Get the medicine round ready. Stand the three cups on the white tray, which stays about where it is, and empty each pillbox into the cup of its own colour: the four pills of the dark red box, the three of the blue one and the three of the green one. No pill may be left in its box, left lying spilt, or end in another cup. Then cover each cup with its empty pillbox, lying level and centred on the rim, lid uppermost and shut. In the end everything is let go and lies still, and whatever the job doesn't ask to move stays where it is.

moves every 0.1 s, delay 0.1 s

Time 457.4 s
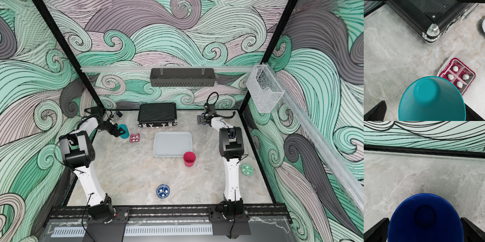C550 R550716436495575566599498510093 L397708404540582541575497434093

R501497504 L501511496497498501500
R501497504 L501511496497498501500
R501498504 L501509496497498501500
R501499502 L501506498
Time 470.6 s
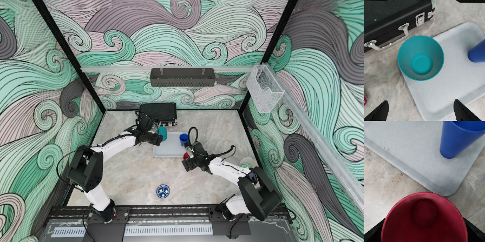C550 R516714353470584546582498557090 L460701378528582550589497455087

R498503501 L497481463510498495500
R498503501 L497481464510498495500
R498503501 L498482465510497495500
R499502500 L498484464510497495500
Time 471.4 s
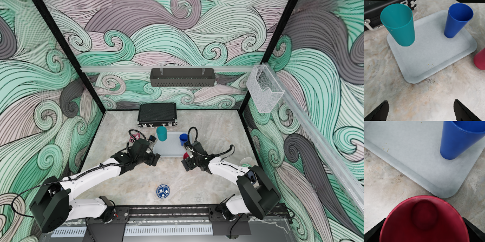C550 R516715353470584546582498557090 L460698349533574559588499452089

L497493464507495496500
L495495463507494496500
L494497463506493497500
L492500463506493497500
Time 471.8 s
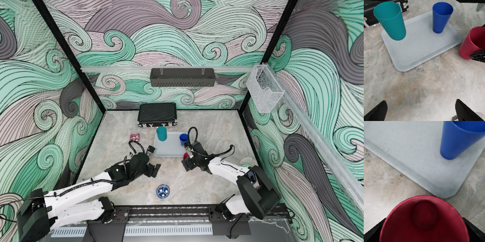C550 R516715353470584546582498557090 L463697335537568563587498451091

L492502464506492498500
L490504464506491498500
L491505465506490498500
L489505467506490498500
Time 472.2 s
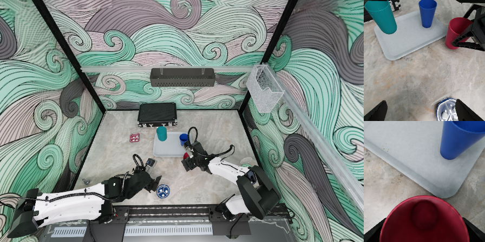C550 R516715353470584546582498557090 L465698320540565565586499449091

L489506469507489497500
L489508471508488497500
L490511473509488497500
L492510475510488496500
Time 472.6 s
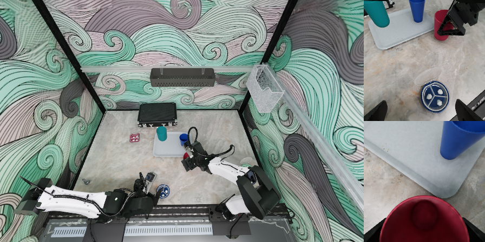C550 R516715353470584546582498557090 L467702306540562568586500449091

L496509480511489493500
L501504485511490490500
L504498491509491489500
L506497497509492489500
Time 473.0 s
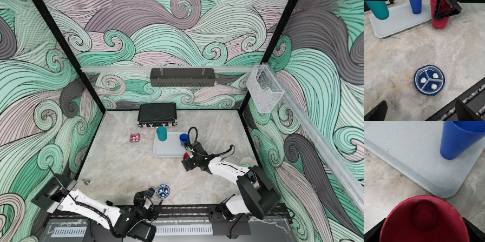C550 R516715353470584546582498557090 L467710297537556574588504453091

L507497501508494491500
L507498503508495493500
L507497502507497493500
L508496501507498494500
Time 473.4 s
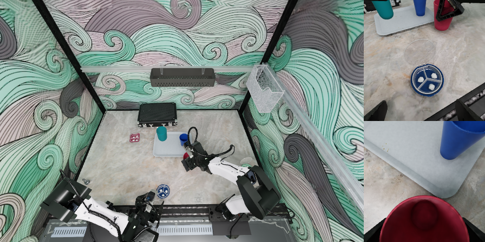C550 R516715353470584546582498557090 L468713297535552578591502458091

L507494502506499495500
L506494503506499496500
L506494504506499496500
L505496505507499497500
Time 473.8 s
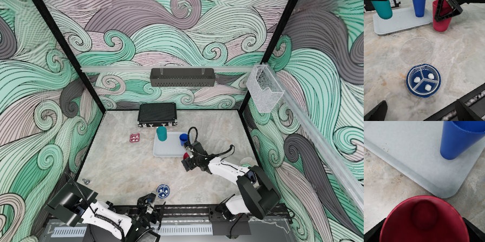C550 R516715353470584546582498557090 L470715296537549579591499458091

L504496505507500498500
L502494505506500498500
L500492505506500499500
L497492506506500501500
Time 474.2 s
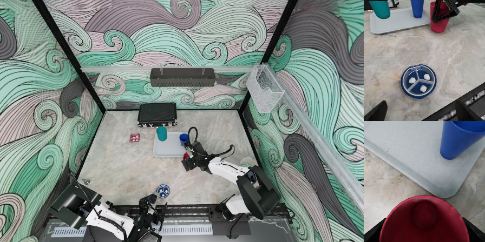C550 R516715353470584546582498557090 L473716296539548579591496458091

L496493506506500502500
L495493506506500502500
L495494505506500503500
L495496505504500503500
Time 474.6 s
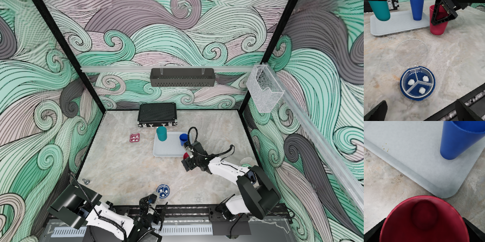C550 R516715353470584546582498557090 L473715297539545580591496458091

L496498503503500502500
L497499502
hold
hold
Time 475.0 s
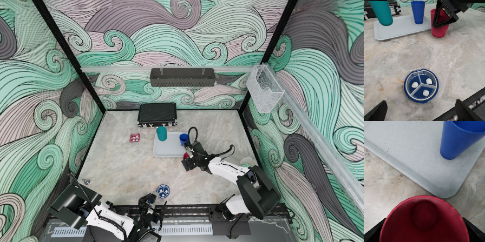C550 R516715353470584546582498557090 L471714298538543582591500458091

hold
hold
R500500500500500500476 L502503502499498500500
R500500500500500500476 L503506505499495500500
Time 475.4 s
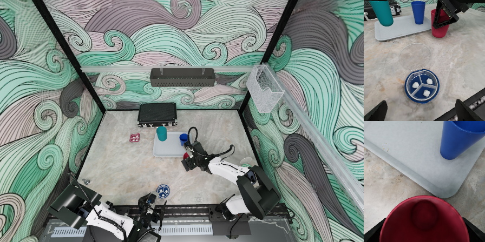C550 R516715353470584546582498557080 L471714298538543582591500458091

R500500500500500500487 L505513512499490500500
R500500500500500500492 L508519516499486499500
R500500500500500500492 L511520516498486497500
R500500500500500500492 L512520515498488495500
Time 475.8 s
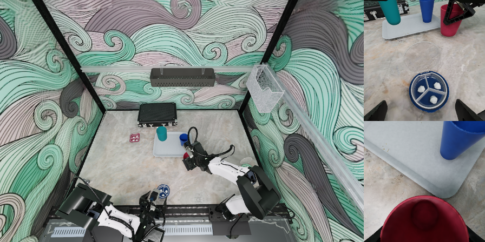C550 R516715353470584546582498557074 L471719303525543587595505469091

L512517511498493494500
L512515509498496494500
R500495500500500500490 L513512507498498494500
R500490500 L510514508498500497500
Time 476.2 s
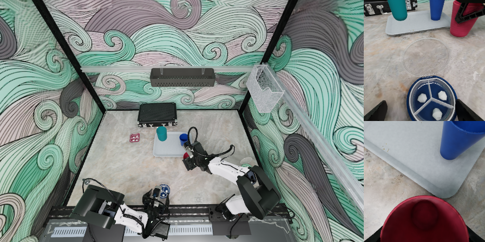C550 R516715353470584546582498557074 L473722307521543588597500476091

R499477501 L507515507
R498465502 L505517506
R489457509502502501490 L504517503497501502500
R483456512502503501490 L502517502496501503500
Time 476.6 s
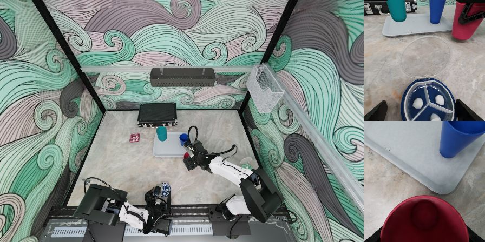C550 R516708353470584545582499557074 L475723310522540589597497477091

R473469514501504500490 L500516500496501504500
R470481517499506499490 L498515499496502504500
R466493520498507498490 L498515498496502504500
R466497522499508498490 L497514498496501505500
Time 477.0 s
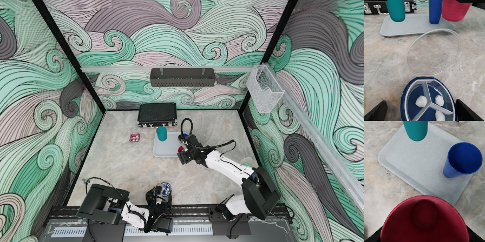C550 R505701357470584546583499556074 L476724310523539589597496477091

R464495524500508499490 L498514498495501505500
R463494525502507500490 L497514498495501505500
R462494527502507501490 L498512498496501504500
R462496526502507500490 L499507498497501502500
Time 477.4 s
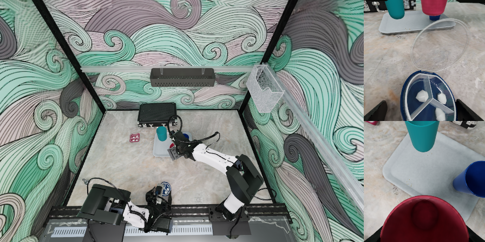C550 R493701363473584546585499553074 L475726310522542588597499476091

R462499526501507500490 L500504499
R462501525501507500490 L500504499
R463505524501507500490 L500504499
R465507523501507499490 L500503499
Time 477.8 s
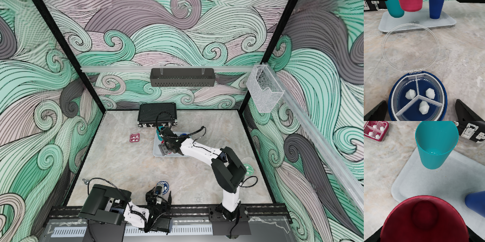C550 R480702370474584547587499549074 L475726310522542588597498476091

R476505517501506499490 L500503499
R482509514501506499490 L500502499
R487512512501506499490 L499502499
R485514513502505499490 L499502499
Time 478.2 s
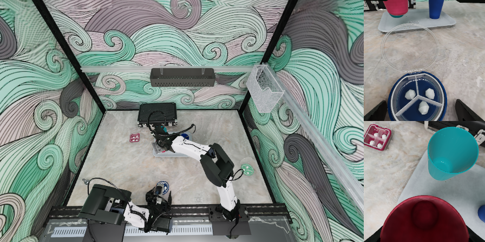C550 R474705374476584548589499546074 L475726310522542588597498476091

R488511511502504499490 L499502499
R491509509502503500490 L499502499
R492506510503503501490 L499502499
R492505510504503502490 L499502499
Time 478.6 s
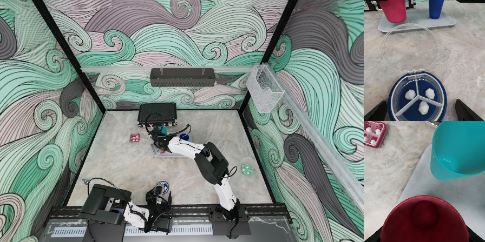C550 R472710374478586547589498545074 L475726310523542588597498476091

R492507510504502501490 L499502499
R493509509503502501490 L499502499
R494509508503502500490 L499502499
R495511507 L499502499
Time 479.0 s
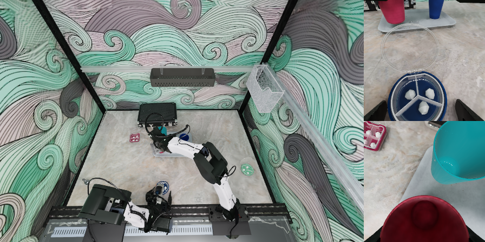C550 R471711375478585548590498544074 L475726310523542588597498476091

R496511506 L499502499
R496510505 L499502499
R498509504 L499502499
R498509504 L499502499
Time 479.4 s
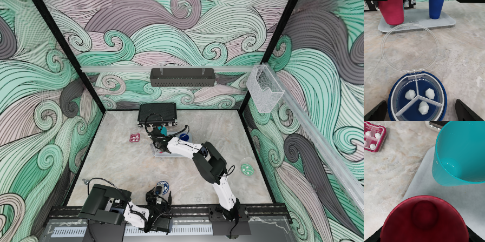C550 R470712376477584549590499544074 L475726310523542588597498476091

R499509504 L499502499
R499509504 L499502499
R499508503 L499502499
R499507503 L499502499
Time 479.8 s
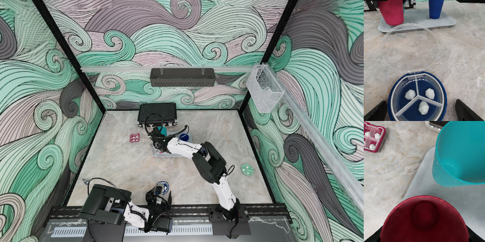C550 R470713376478584550590498544074 L475726310523542588597498476091

R499504502 L499502499
L499502499
L499502499
L499502499
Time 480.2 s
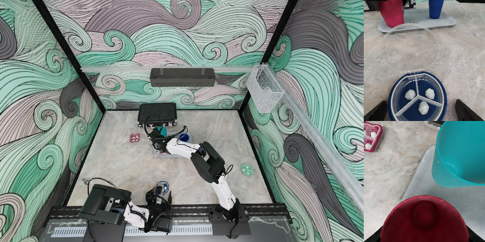C550 R470714377479584550590497543074 L475726310523542588597498476091

L499502499
L499502499
R500500500500500500519 L499502500
R500500500500500500519 L499502501
R500499500500500500514 L498503504
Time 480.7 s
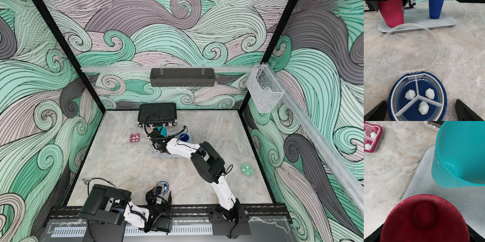C550 R470714377479584551590497543091 L475726310523542588597498476091

L497503507
R501495497 L496503509
R502491495 L495503510
R505481488 L495503508
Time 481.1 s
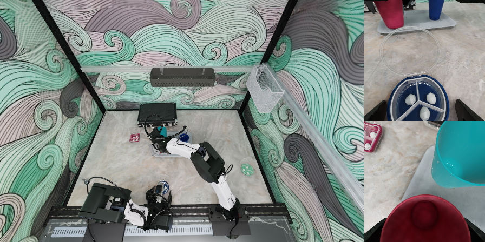C550 R470714377479584551590497543092 L475726313523541588597498475091

R509472482 L495503506
R515462476500502501500 L496504503
R519453474501504502500 L496503502
R525453474502508502500 L496503501
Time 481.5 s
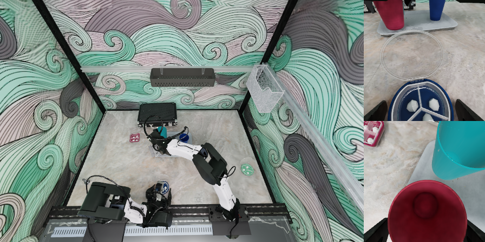C550 R472709371480584550591497542092 L475726314523541588597498475091

R531460473501510501500 L496504501
R538472473500511499500 L496504501
R543479474500511499500 L496503501
R546483475500510499500 L495503501
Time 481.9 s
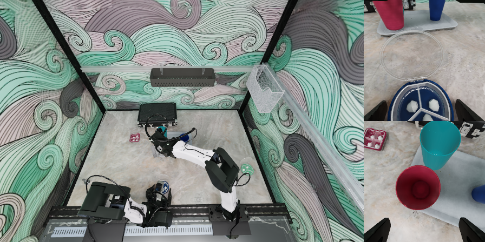C550 R480700364483583553594498534092 L475726314523541588597498475091

R546484477501510499500 L495503500
R545484479502509500500 L495504500
R545486480502509500500 L495504500
R547490480502508500500 L495504500
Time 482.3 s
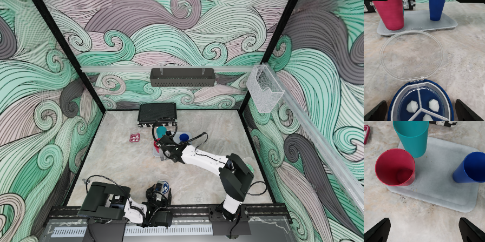C550 R493697357488583555597497526092 L475726314523541588597498475091

R547491481501508500500 L495503500
R548493483501508500500 L496503500
R548493485501508500500 L496504500
R548495484501508500500 L495504500
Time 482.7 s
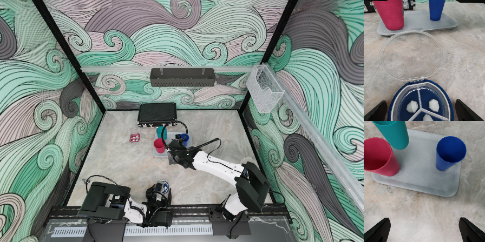C550 R506696352491582556598497519092 L475726314523541588597498475091

R549497483501508499500 L496503500
R549498483501507499500 L495503500
R549500483501507499500 L496503500
R548501483501507499500 L495503500
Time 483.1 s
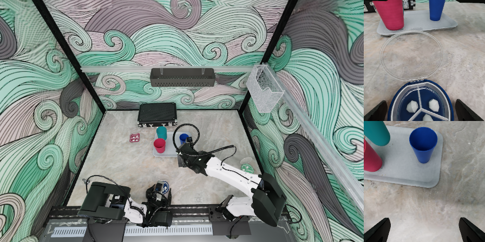C550 R520696347495582558599498512092 L475726314523541588597498475091

R548502483501506498500 L495504500
R547503484500505498500 L495504500
R548505484500505498500 L496503500
R546506483499504498500 L495503500
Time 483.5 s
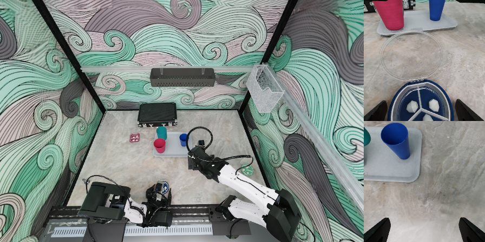C550 R534696344499580560600499503092 L475726314523541588597498475091

R544508481498503498500 L495504500
R542509480498502498500 L496503500
R541510480497501498500 L495503500
R540512480497500499500 L495504500
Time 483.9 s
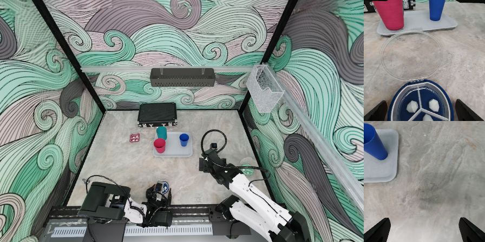C550 R549698340505579561600498494092 L475726314523541588597498475091

R538512481497500499500 L496503500
R536514480497499499500 L495503500
R534513481497497499500 L495504500
R533514482496497500500 L495504500
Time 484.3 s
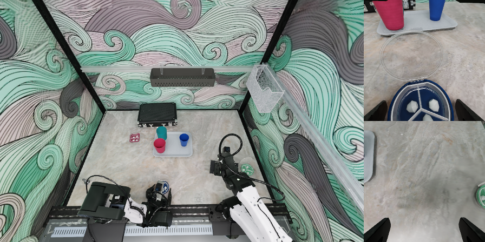C550 R565699336512578562599498484092 L475726314523541588597498475091

R530514483497496500500 L495504500
R527514485498494501500 L495503500
R525514487499493501500 L496503500
R524513490500493502500 L495504500
